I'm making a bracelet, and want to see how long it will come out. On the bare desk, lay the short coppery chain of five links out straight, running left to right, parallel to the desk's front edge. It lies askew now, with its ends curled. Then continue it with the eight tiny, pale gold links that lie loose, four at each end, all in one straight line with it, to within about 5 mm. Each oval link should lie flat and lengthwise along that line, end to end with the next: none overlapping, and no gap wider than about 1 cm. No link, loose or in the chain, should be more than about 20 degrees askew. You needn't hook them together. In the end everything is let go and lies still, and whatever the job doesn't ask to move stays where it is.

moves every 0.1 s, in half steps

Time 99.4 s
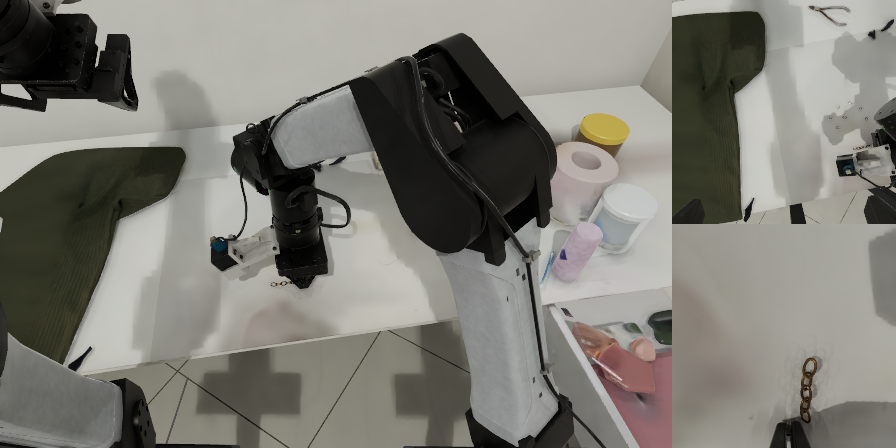C547 R487641349501600495485506599005 L434567355502588548600500497094

R507488512510500500500
R507488512510500500500
R507490512510500500500
R507490514508500498500
R507488514508500498500
R507488512508500498500
R507488512508500498500
R507488514508500498500
R507488512508500498500
R507488512508500498500
R507488512508500498500
R507488512508500498500
R507468512508500498500
R507446512508500498500
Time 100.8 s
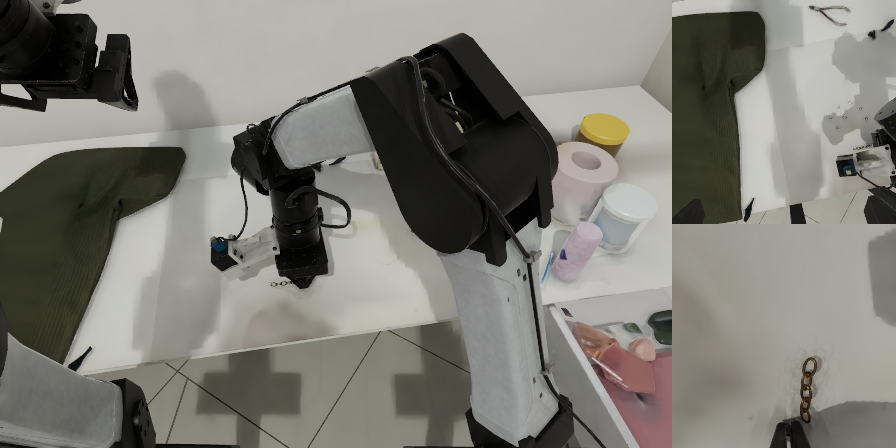C547 R487641349501600495485505599005 L434567355502588548600500497094

R505442514510500500500
R503440516510500500500
R505458514510500500500
R505474514510500500500
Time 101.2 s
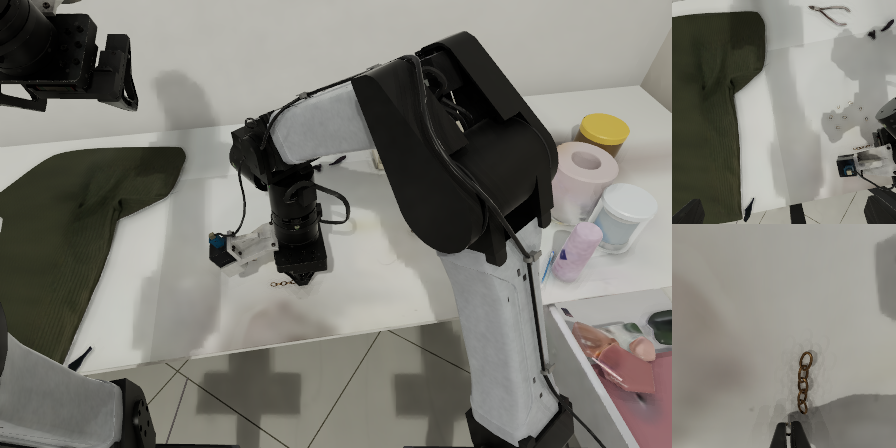C547 R486639349501600495485506599005 L434567355502588548600500497094

R505480514510500500500
R505482514510500500500
R507482512510500500500
R508482510508500498500
